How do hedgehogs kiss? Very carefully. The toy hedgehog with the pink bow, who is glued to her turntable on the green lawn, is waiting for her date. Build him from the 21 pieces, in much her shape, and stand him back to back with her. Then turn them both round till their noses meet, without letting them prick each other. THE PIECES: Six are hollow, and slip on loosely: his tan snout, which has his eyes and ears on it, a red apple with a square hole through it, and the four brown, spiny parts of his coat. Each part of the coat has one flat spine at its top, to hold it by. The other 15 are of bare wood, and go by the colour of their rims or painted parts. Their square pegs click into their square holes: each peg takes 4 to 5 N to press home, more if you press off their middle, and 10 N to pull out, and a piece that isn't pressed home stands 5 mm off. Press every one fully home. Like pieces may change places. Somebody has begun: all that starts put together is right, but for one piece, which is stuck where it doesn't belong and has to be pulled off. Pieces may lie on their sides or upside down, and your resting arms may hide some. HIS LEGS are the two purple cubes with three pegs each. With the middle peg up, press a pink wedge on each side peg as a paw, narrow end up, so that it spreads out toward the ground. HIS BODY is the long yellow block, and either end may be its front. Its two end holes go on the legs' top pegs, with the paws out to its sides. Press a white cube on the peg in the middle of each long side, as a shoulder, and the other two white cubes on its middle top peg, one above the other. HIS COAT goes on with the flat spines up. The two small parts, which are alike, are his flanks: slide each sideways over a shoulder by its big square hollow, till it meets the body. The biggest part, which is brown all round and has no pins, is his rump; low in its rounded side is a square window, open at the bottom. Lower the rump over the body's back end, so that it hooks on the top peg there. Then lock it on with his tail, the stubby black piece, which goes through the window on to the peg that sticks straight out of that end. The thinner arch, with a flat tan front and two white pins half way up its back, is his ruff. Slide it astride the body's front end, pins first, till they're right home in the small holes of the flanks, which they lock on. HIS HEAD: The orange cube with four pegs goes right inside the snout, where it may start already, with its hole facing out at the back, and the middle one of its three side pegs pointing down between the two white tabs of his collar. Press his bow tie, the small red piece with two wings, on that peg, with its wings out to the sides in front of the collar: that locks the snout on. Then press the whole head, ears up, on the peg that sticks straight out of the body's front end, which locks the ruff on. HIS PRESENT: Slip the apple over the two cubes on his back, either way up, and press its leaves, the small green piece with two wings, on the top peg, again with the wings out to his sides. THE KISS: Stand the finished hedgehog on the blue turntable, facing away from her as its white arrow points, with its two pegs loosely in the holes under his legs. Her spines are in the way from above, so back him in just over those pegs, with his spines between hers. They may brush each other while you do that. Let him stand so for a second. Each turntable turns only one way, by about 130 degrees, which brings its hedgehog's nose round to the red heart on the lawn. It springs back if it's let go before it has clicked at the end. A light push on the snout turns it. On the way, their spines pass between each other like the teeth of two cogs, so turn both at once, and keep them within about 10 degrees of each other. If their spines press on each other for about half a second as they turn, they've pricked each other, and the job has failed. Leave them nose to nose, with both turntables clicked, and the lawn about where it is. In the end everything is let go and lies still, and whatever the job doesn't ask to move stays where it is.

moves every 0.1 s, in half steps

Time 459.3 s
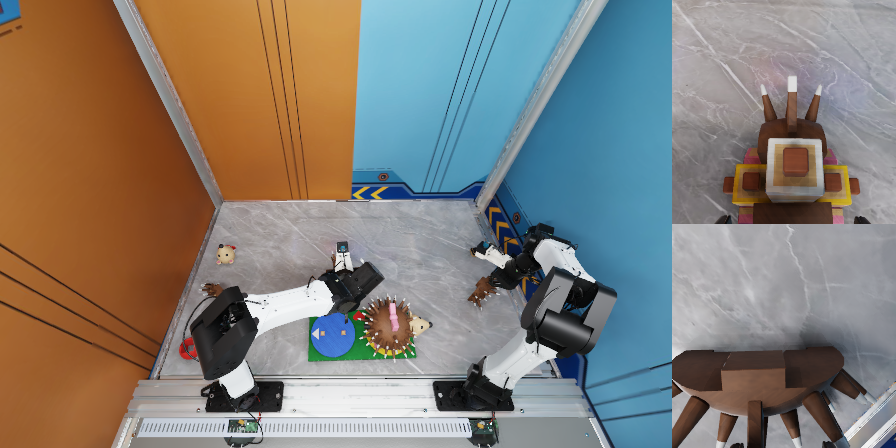C549 R625701362492598519576494565035 L502687362495563577600500507056

R483532480487498508500
R483532480487498508500
R483530478487498508500
R483530478487498508500
R483530478487498508500
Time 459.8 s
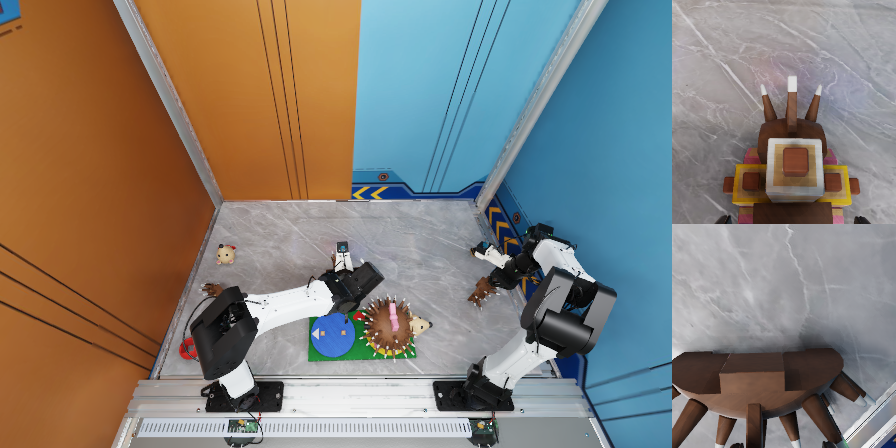C549 R625702362492598519576494565035 L502687362495563577600500507056

R483530478487498508500
R483530480487498508500
R483528480487498508500
R483528478487498508500
R483528478487498508500
R488522484489500506500
R495508495496500503500
R500500500500500500500
hold
R497502496
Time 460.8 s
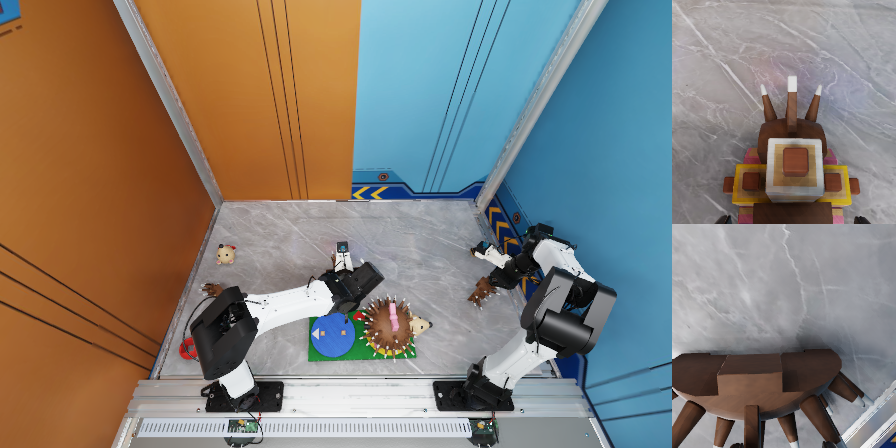C549 R625702362492598520576493565035 L502687362495563577600500507056

R495502495
R495502495
R495502495
R495502495
R497502496
R497502496
R497502496
R497502496
R497502496
R497502496
R497502496
R497502496
R497502496
R495506493
R492512489
R490516487
R488520484
R490518487
R490516489
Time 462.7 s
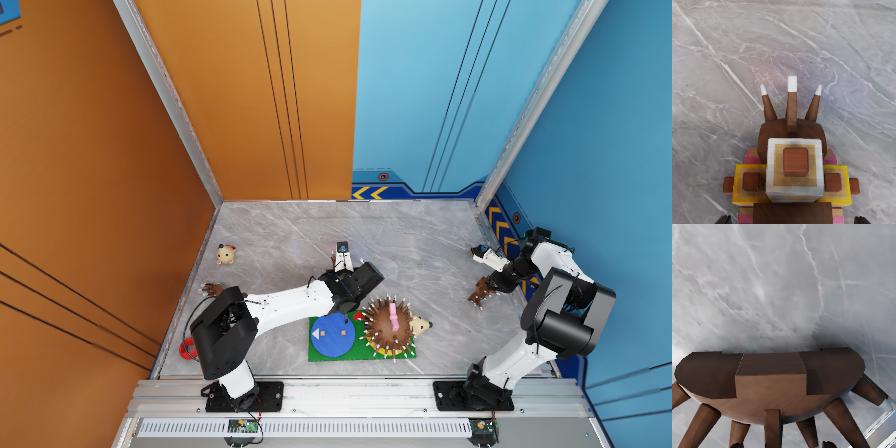C549 R624704360491598518576495565035 L502687362495563577600500507056

R493512495
R495508497
R496504501
R496504499
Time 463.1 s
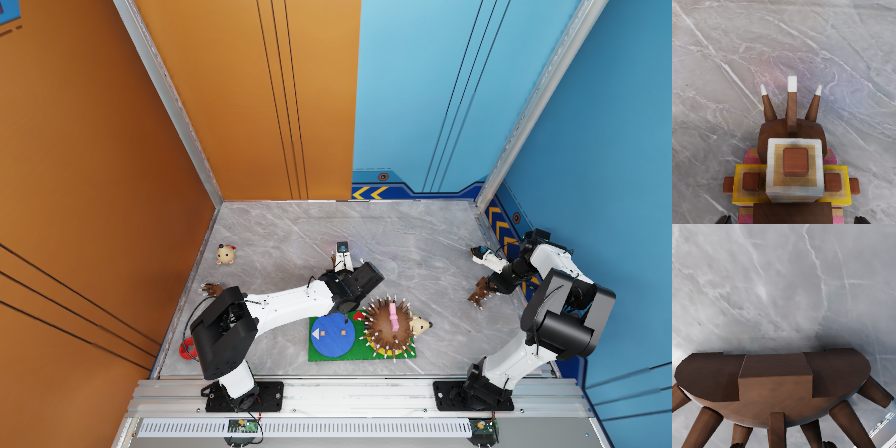C549 R624705360492598519576494565035 L502687362495563577600500507056

R496504499
R496504499
R496504499
R496504499
R496504499
R496504499
R496504499
R495504497
R495502497
